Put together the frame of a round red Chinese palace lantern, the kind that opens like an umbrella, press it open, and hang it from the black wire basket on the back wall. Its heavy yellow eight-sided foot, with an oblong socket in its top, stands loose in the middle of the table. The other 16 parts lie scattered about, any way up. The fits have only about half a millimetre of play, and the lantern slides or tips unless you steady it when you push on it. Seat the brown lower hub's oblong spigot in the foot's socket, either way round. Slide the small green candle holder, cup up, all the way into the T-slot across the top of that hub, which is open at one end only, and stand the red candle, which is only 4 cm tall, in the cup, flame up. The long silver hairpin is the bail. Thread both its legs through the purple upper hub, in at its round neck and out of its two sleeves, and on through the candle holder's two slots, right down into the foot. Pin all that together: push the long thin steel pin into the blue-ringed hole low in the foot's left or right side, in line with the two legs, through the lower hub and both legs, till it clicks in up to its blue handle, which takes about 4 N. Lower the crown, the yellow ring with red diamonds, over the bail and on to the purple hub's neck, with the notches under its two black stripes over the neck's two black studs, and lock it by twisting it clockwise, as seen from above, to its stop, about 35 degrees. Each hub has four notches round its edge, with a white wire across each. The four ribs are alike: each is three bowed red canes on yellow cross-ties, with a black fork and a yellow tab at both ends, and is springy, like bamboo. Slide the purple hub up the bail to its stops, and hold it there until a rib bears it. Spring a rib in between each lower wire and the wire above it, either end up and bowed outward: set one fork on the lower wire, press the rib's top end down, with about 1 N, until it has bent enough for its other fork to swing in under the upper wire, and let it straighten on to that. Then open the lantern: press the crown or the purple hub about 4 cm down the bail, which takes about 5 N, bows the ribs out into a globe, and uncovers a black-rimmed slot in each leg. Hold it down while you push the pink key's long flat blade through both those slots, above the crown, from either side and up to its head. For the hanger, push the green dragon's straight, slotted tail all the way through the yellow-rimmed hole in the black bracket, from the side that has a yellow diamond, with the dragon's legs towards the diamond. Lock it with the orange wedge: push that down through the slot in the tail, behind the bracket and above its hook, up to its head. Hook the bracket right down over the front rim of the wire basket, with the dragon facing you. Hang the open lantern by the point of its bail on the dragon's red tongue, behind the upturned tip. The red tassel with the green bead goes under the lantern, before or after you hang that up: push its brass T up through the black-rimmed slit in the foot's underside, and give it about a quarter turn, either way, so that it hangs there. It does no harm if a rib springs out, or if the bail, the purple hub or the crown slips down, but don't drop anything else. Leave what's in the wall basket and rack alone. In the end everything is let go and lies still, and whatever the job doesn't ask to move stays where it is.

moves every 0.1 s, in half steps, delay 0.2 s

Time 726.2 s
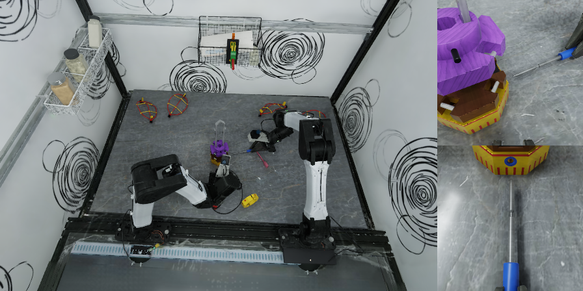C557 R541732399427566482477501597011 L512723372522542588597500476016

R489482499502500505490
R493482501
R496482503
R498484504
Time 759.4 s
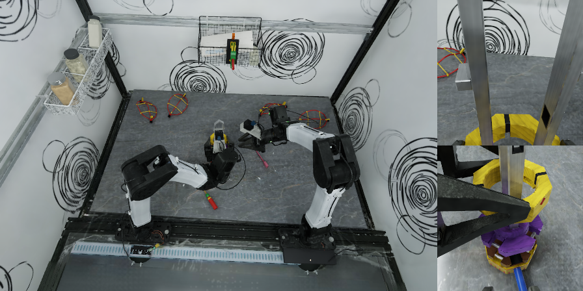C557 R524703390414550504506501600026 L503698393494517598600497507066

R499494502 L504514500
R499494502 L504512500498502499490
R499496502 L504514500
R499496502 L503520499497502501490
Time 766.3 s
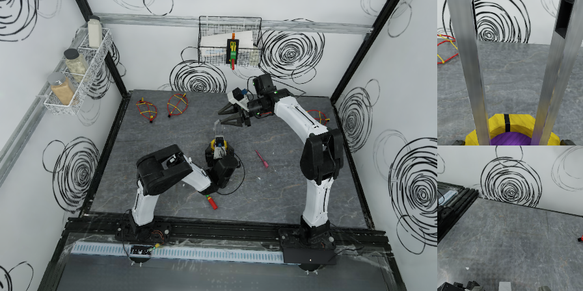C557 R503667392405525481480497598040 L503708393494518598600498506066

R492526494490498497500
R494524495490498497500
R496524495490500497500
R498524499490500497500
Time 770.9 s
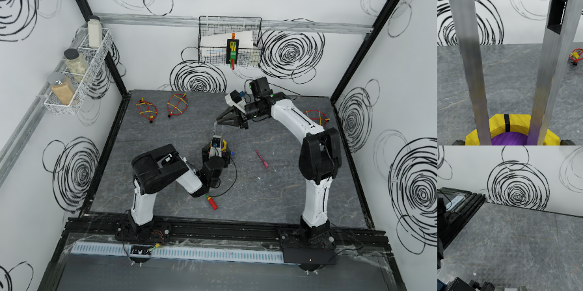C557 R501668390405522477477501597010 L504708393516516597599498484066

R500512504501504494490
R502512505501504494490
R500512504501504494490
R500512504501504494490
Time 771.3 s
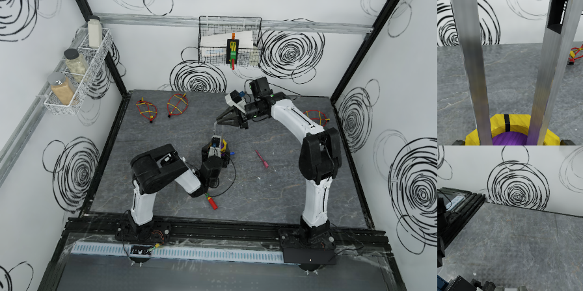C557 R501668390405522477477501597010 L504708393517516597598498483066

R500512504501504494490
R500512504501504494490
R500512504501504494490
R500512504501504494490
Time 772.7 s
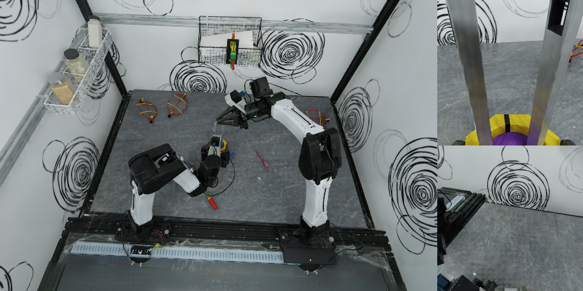C557 R501668390405522477477501597010 L504708393521518596598498479066

R501512503 L518494496503524499490
R501512503 L518494496503526499490
R502512501 L518494496503526499490
R502512501 L518494496503526499490
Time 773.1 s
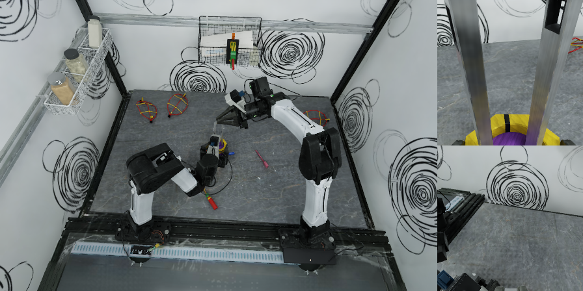C557 R501668391405522478478502597010 L504708393528518594596498472066

R502512501 L516494495504524500490
R502512501 L517494493504524500490
R502512501 L517494493504524500490
R502512501 L517496493502524501490
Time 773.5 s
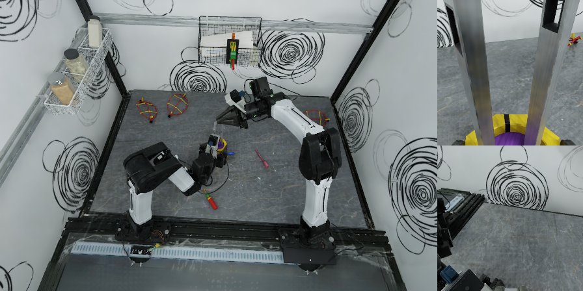C557 R501668391405522478478502597010 L504708393536518592593498464066

R502512501 L517496493502524501490
R502512501 L517496493502524501490
R502512501 L517496493504524500490
R502512501 L515496492504524500490
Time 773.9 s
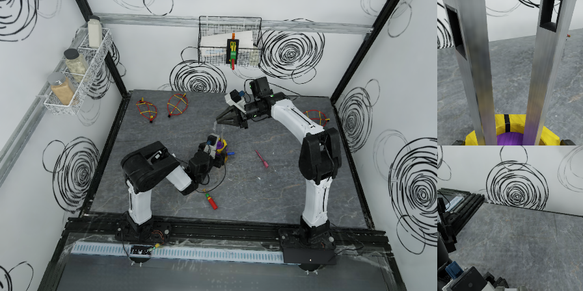C557 R501668391405522478478502597010 L504708393543518588590498456066

R502512501 L515496492504524500490
R502512501 L515496492504522502490
R502512501 L516496490504522502490
R502512501 L515496492504522502490
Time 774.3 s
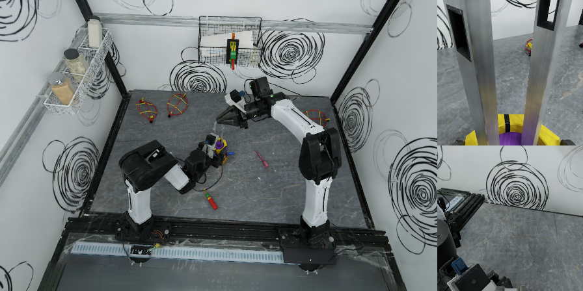C557 R501668391405522478478502597010 L504708393551518584586498449066

R502512501 L514496489504522502490
R502512501 L510496494504518502490
R502512501 L505496498504512502490
R503512499 L503496499504508502490
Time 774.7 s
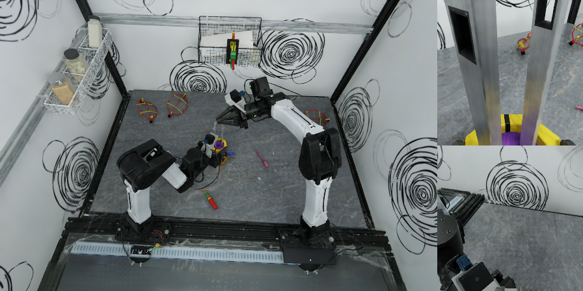C557 R501668391405522478478502598010 L504708393556518581583498444066

R503512499 L503496499504506502490
R503512499 L503496499504506502490
R504512497 L503496499504506502490
R504512497 L503496499504506502490
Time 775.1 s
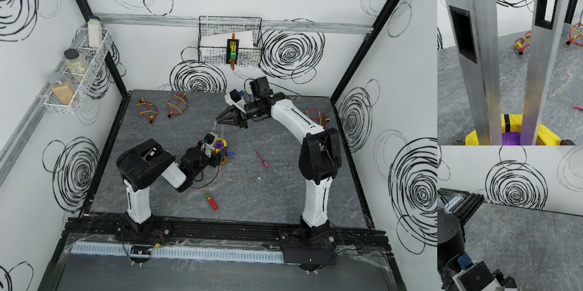C557 R501668391405522478478502598010 L504708393557518580582498443066

R504512497 L503496499
R504512497 L503496499
R504512497 L503496499
R504512497 L503496499
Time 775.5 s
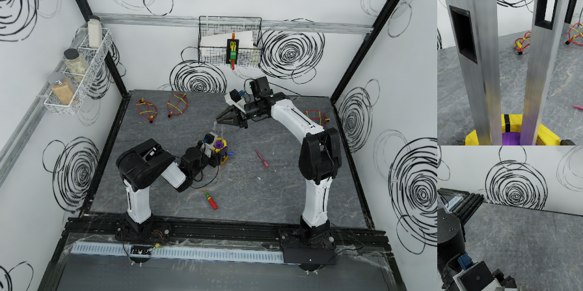C557 R501668391405522478478502598010 L504708393557518580582498442066

R504512497 L503496499
R504512497 L503496499
R504512497 L503496499
R504512497 L503496499
R504512497 L503496499
R504512497503500495540 L503496499
R504512497503500495540 L503496499
R502504496503498499530 L503496499
R498462490507494513500 L504496497
R497438489510492519500 L501496498
R497438489510492519500 L501496498
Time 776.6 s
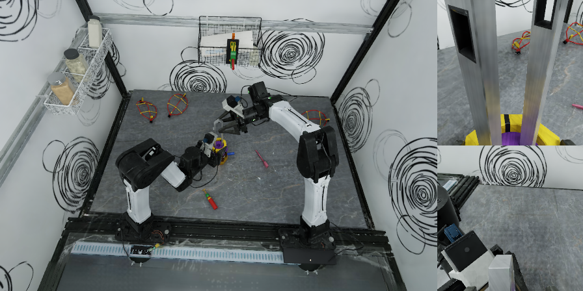C557 R502678392407532481482508598050 L504708393559518579580498441066

R497440489509492518500
R500444487506492514500
R506454485503494511500
R512466490501496507500
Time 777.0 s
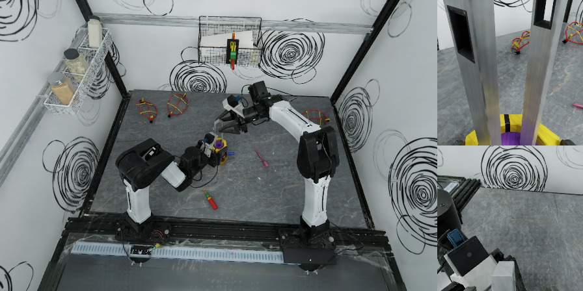C557 R502675392406528480480505598050 L504708393559518579580499440066

R521478495
R524482501
R523482503
R524488506493502501500
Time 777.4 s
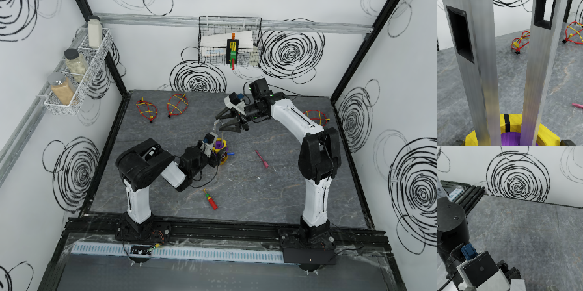C557 R502670390406526478477501597050 L504708393559518579580499440066

R522492505491502500500
R522496505492502498500
R522492505494500499500
R521494507492500498500 L507500495500506500490
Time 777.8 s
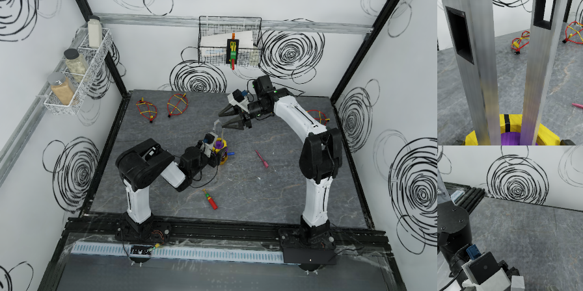C557 R505667390406526479478500598050 L504708393559518579580499440066

R521502507489500499500 L515500488500512500490
R521524516477510488500 L518500487500518500490
R523544525466518478500 L519500485500522500490
R525552526460526468500 L521500482498526499490
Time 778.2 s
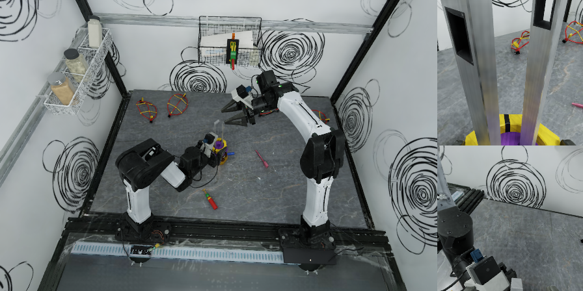C557 R507661390406526479478497597050 L504708393559518578580500440066

R528556524457530462500 L524498479498530499490
R533554519456534459500 L525498477498530499490
R537550515457536457500 L529498474498532499490
R542548515457540457500 L529498474498532499490
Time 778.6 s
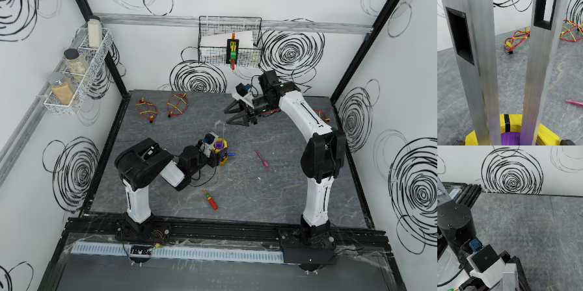C557 R509666393408535484488514598050 L505708392565518574575500434066

R545544512459542458500 L529496474499532497490
R547548513458544460500 L529496474499532497490
R549552514459544461500 L530496473497534496490
R550554517459546461500 L532496474496536498490
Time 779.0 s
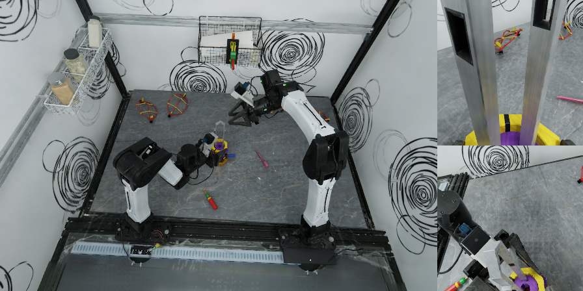C557 R513669394412548492508529595050 L506708391570518569570501428066

R552554518461548462500 L532496474496536498490
R553554519462548465500 L534494473496536498490
R555552520464550465500 L534496470497536496490
R558552523466552466500 L534494470497536496490
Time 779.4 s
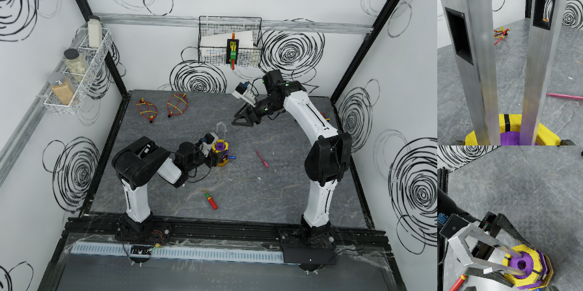C557 R518674396420560500530540586050 L507708390576519562563501422066

R560554524467552467500 L534494470497536496490
R561554525469554468500 L533496472497536496490
R561552525472554467500 L531498471496536498490
R563550526474556468500 L528498472496536498490
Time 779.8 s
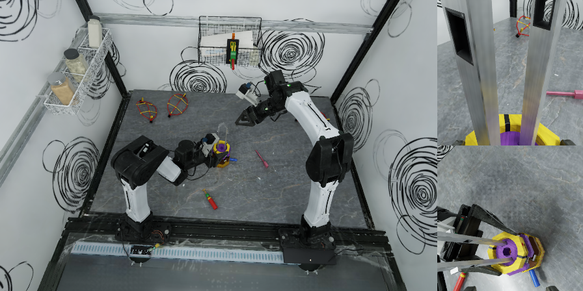C557 R524679399429570507553546572050 L508708388582519554555501416066

R564548529475556469500 L527498474495536497490
R567548528477558470500 L525496474495536497490
R569548531479560471500 L525496474496536495490
R569550531481560472500 L522494475496536495490
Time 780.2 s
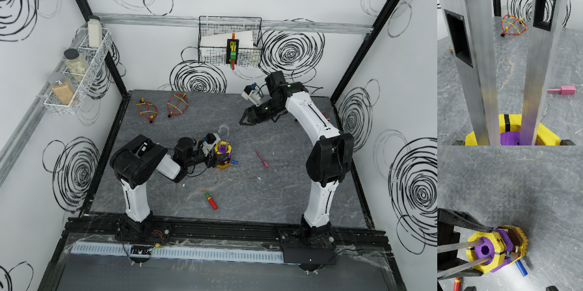C557 R530684402441579514572545552050 L510708387587520545546500411066

R570548534482562473500 L521494477497534496490
R572550535484562474500 L517494480495532497490
R572550535486562475500 L515492483493530496490
R574552536486562475500 L514486487493528496490
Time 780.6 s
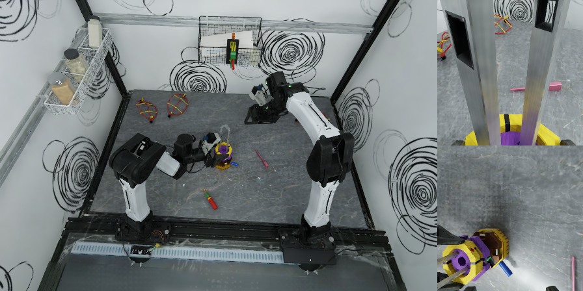C557 R537688405454586521587540529050 L510708386591521535536500407066

R574554536488564476500 L512478490493524496490
R576556537490564477500 L512470490496522495490
R576560537491564475500 L510460489497518494490
R578560536491566475500 L510450489497516494490
